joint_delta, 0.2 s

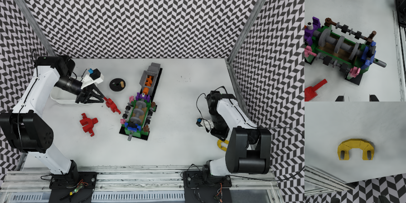R joints -3 83 53 -73 26 -62, 177 -388 86, -24 -43 -87, 88 -47 -1, 36. L joints -1 99 96 -93 51 79, 288 168 241, -10 -78 -61, -96 -9 26, 24. Camera -119 -39 880, 52 -1 -85, -1 -100 1

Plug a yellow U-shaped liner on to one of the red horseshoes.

R488515457556503487528 L499500500475500499501
